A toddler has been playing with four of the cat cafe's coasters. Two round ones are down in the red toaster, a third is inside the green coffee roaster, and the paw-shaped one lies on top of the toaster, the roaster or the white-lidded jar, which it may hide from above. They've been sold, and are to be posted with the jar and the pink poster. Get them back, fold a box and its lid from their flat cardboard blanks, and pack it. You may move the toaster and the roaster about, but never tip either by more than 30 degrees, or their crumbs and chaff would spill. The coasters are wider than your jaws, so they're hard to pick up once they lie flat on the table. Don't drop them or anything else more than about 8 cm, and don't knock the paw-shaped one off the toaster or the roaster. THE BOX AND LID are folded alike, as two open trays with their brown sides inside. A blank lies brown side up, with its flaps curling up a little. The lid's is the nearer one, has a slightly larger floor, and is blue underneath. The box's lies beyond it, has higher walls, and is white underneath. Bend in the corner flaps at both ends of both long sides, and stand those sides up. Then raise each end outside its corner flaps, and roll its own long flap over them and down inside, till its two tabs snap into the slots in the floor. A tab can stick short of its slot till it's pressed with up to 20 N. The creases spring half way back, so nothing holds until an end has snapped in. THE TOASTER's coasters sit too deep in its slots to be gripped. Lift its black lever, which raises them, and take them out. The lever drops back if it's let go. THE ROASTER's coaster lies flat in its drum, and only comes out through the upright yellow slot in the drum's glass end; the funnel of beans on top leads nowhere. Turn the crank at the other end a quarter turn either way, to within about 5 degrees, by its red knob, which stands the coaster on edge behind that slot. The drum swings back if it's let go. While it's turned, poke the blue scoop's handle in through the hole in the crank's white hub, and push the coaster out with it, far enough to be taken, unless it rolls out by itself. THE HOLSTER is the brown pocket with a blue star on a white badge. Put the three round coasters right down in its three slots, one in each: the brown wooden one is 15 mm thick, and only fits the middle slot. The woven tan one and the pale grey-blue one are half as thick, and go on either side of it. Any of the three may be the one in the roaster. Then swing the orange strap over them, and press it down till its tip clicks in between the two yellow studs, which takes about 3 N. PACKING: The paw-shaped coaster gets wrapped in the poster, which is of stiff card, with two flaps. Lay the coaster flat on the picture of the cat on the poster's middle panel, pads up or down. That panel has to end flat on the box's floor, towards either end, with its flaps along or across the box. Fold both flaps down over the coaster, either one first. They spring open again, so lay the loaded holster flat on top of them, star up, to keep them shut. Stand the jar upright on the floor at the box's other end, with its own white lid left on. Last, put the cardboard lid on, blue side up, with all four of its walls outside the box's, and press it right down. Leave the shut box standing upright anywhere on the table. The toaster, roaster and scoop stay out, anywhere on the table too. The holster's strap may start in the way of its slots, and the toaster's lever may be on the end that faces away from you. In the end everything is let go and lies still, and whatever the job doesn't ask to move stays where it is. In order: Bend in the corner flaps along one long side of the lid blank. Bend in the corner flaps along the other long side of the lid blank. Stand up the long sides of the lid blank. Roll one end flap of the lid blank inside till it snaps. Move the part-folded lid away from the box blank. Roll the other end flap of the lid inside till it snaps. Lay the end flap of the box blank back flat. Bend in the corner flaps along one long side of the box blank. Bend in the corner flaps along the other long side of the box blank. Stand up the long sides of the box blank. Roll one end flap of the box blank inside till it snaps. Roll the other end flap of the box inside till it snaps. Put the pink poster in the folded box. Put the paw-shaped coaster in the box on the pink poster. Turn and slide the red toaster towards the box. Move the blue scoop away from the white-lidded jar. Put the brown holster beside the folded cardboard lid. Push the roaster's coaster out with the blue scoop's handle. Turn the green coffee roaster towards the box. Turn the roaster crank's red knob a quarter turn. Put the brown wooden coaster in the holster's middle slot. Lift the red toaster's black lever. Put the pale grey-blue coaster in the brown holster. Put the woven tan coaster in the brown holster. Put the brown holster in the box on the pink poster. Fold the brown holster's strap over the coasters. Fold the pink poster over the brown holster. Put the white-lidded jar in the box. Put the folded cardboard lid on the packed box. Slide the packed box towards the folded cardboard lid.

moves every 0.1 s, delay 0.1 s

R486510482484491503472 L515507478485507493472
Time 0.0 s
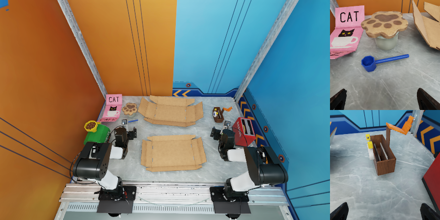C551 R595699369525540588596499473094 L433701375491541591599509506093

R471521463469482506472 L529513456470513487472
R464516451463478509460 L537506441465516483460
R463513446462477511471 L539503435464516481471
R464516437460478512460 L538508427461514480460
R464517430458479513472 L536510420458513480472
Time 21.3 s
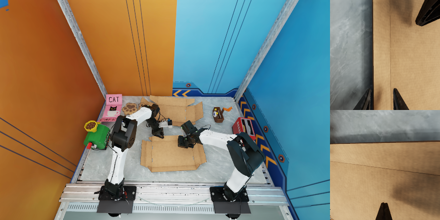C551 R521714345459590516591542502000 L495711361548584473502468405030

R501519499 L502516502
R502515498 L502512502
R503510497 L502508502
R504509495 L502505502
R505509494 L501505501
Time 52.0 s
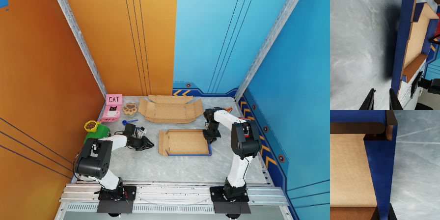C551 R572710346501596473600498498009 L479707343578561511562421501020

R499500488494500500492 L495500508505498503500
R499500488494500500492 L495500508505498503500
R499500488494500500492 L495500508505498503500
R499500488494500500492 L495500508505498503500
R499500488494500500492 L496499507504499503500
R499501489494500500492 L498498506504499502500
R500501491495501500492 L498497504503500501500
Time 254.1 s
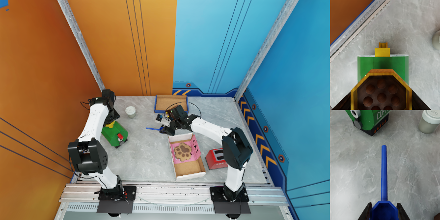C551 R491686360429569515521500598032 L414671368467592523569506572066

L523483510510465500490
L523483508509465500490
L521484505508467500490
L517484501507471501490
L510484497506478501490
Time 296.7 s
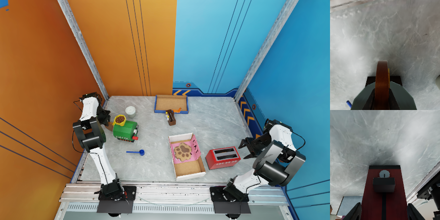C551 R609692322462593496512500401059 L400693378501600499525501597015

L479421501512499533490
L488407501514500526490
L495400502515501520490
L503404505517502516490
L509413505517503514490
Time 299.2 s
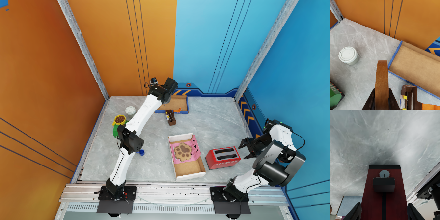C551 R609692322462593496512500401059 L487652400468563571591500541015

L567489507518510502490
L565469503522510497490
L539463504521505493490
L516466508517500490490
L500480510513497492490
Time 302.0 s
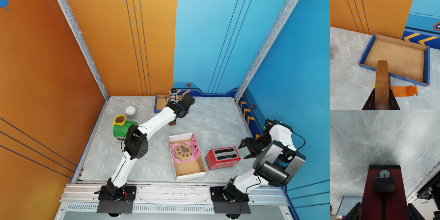C551 R609692322462593496512500401059 L511665398479553582597500525015

L501499502
L501499502
hold
L501499502
hold
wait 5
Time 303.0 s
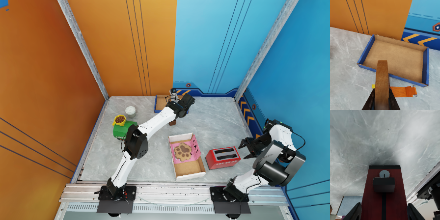C551 R609692322462593496512500401059 L511665398480553582597499525015

L499504502500498501490
L498509503500497501490
L498514503500497501490
L498522502499497502490
L499529502499498503490
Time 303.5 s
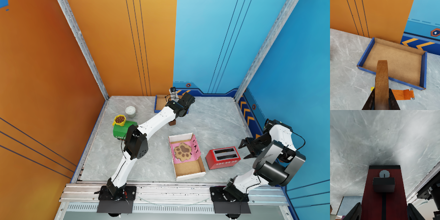C551 R609692322462593496512500401059 L511662399479551584596496526015

L499536500499498504490
L499538499499499504490
L500534499500499503490
L502527499
L502521499502500501490
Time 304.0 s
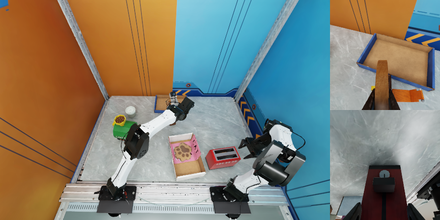C551 R609692322462593496512500401059 L511672399476550583596499528015

L502518499
L500515498
L501512497501501502490
L500513497
L500516496500501503490
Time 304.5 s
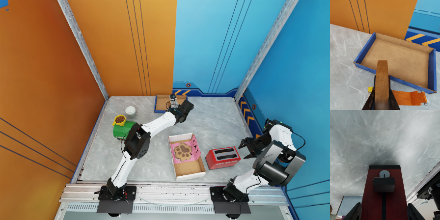C551 R609692322462593496512500401059 L511676400476548585596497529015

L499513496
L500510496
L500508496
L500506496
L499506495499501503490
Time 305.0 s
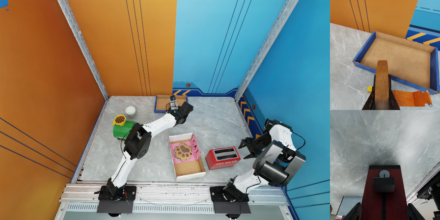C551 R609692322462593496512500401059 L511679401476546585596496529015

L499507495499501503490
L499507495498501503490
L499507494498501503490
L499506494498501503490
L499506494498501503490
L499506494498501503490
L500506494498501503490
L499506494498501503490
L500505495498501503490
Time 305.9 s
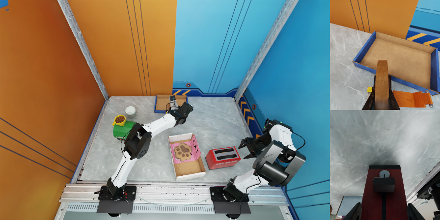C551 R609692322462593496512500401059 L511679401475546585595496529015

L500505495498501503490
L500504495498501503490
L500504495498501503490
L501504495498501503490
L501505495498501502490
L501505495498502502490
L501505495498502502490
L500505495498501502490
L501504495498501502490
L501503496
L501503496
L501503496
L501503496
L501503496
L501503496
L500503496
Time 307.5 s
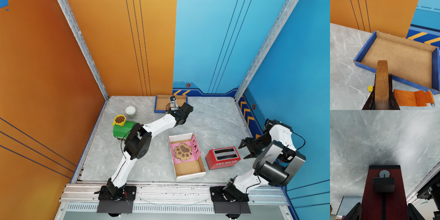C551 R609692322462593496512500401059 L510680400475546585596498529015

L500502497
L499502499
L499501499
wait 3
L499507499500501500490
L499514498
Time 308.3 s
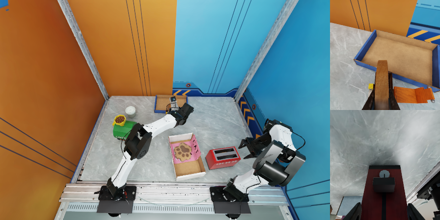C551 R609692322462593496512500401059 L511680399475547585596499529015

L500519497
L501519499500502499490
L501524500
L502528500498502499490
L503531500497503499490
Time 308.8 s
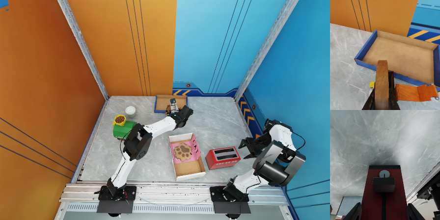C551 R609692322463593496512500401059 L510682398474543586596499529015

L504531500496503499490
L503533500494503499490
L502536500493503500490
L501533501495502500490
L501534502496501500490
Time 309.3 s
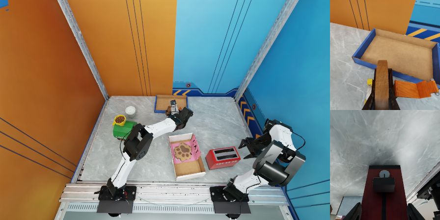C551 R609692322463593496512500401059 L511685398476543587596498527015

L501532502496501500490
L501529503496501500490
L500526503496501500490
L500524503497501500490
L500524503497501500490
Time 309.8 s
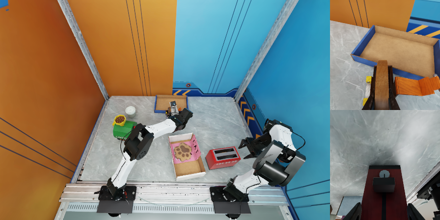C551 R609692322463593496512500401059 L511687397477544587596498527015

L500523503497501500490
L500522503497501500490
L500522503497501500490
L500522503497500500490
L500522503497500500490
L500522503497501500490
L500521503497501500490
L500522503497501500490
L500521503497501500490
L500521503497500500490
L500521503497500500490
L500521503497501500490
L500500500500500500490
hold
hold
L498501501
L499501501
L500500500
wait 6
L500494501
L500488502499500500490
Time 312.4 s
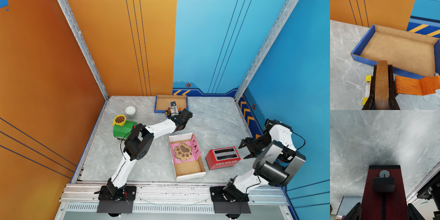C551 R609692322463593496512500401059 L511688397477544587596498527015

L500483503
L501480504499501499490
L501481503
L501481503498501499490
L501487503
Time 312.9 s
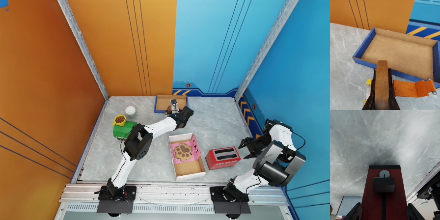C551 R609692322463593496512500401059 L511683398476545586596500527015

L501493503
L500500502
L500502502
L500501503
L501501503
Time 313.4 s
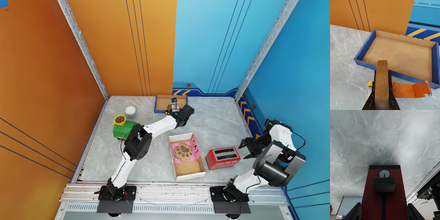C551 R609692322463593496512500401059 L512680398475545586596501527015

L501501503
L501500503
L501500503
L501501503
L501500503
L501500503500501497490
L501500503
L501500503500501497490
L501500503
L501500503
L501500503
L501500503
L501499502
L502499501
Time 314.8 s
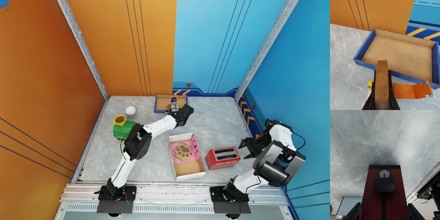C551 R609692322463593496512500401059 L511681398476547585596500527015

hold
L500505501
L498512501501499499490
L497518501
L497522501
L498522502
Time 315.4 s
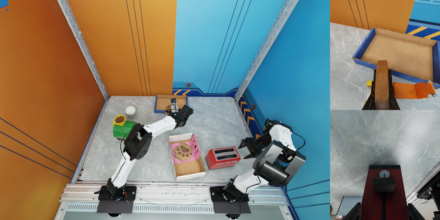C551 R609692322463593496512500401059 L511683398476546585596500527015

L499522502
L500522502
L500520501
L500521501
L500524500
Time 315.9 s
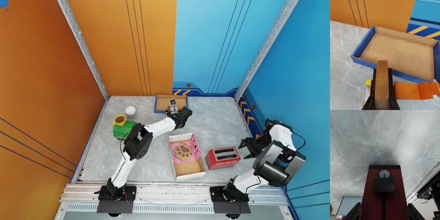C551 R609692322463593496512500401059 L511686399477546586596498527015

L500526500
L500527501
L500527501
L500526500498499502490
L500524500498500502490
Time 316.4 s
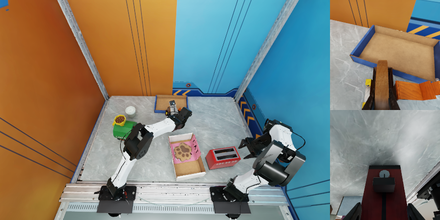C551 R609692322463593496512500401059 L511687399477545586596497527015

L500523500498500502490
L500522500498500502490
L500521500497500502490
L500521500497500502490
L501521500497500502490
L500521500497500502490
L500521500497500502490
L500521500497500502490
L501521500497500502490
L500521500497500502490
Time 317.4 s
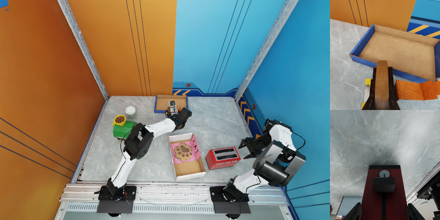C551 R609692322463593496512500401059 L511688399477545586596497527015

L500518500
L500513499
L500511499
L500511500
L500511500
L500511499
L500511500
L500511500
L500511499
L500511499
L500511500
L500511500
L500511500
L500511499
L500511499
L500511500
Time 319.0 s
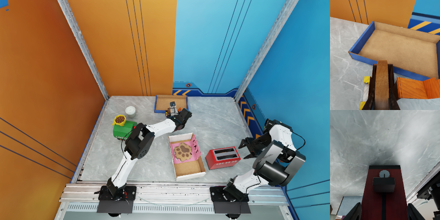C551 R609692322463593496512500401059 L511691399477546586596498527015

L500510500
L500510500
L500509499
L500509500
L500509500
R495509500 L500509499499500501514
R491517500500499500500 L500509499499500501508
R489524499 L502488489501498501506
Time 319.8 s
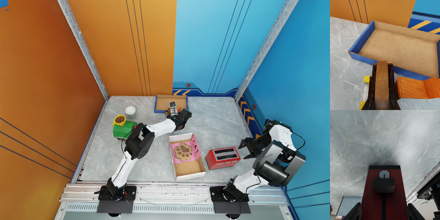C551 R609693321462592495512499401059 L511691399477546586596498527020

R490524502 L503467478502497502500
R492523504 L506456472501498502500
R493523505503501498500 L509443469501500500500
R496516505503501498500 L516440468498505500500
R498508506503501498500 L518445467495509501500
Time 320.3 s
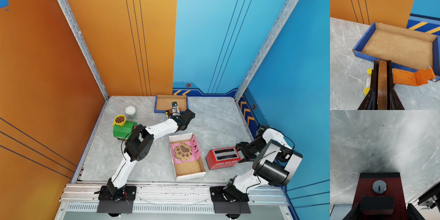C551 R605702319462592492513497401059 L513683393476547585596498527023

R500502507503501498500 L534467458488523504500
R499501505 L551489446481536507500
R498500503 L564496438480545508505
R498500502 L569498435482549508505
R498500502 L567495433485550507506
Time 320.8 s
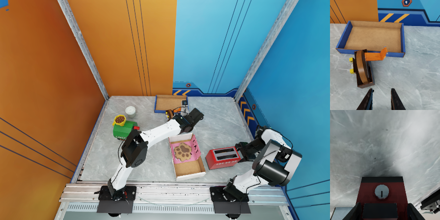C551 R605703320463593494512499401059 L530672377503557582600501496025

R498500502 L564491433488551506500
R498501502 L562490430490551505500
R498501502 L561490428492552504500
R498500502 L560489425494553503500
R497500502 L559487423496553501500
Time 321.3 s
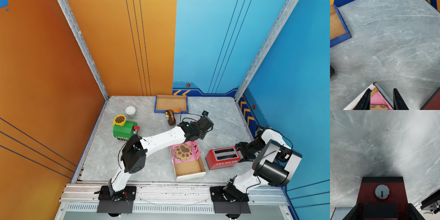C551 R605703321463593494512499401059 L553673352541570559580503441030

R498500502 L557484421498553498500
R498500502 L554484420500553497500
R498500502 L547488425501549496500
R498500502 L542491430501546495500
R498500502 L526501451500532498500
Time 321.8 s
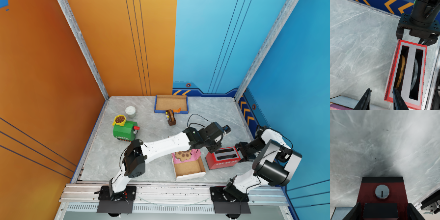C551 R605703321463593494512499401059 L570667325568570524534500406030

R498500501 L513507470500519501500
R498500501 L506507483500510501500
L504505488500507501500
L504505491499506501500
L503505491499505501500
